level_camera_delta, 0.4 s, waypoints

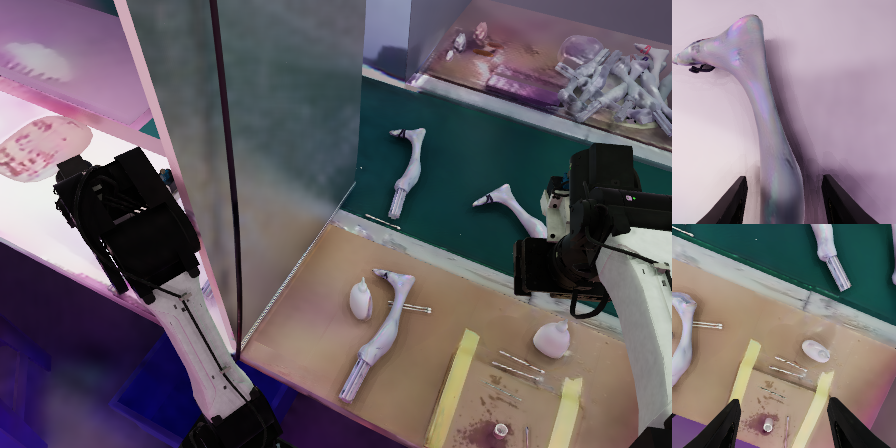R 274 615 407, 3 93 35, 100 0 -10, 65. L -311 786 609, 18 87 46, 84 10 -53, 56. Camera 809, 0 77 64, 100 0 0

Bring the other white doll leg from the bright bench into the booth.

R500500500500500500501 L499499501500500500460
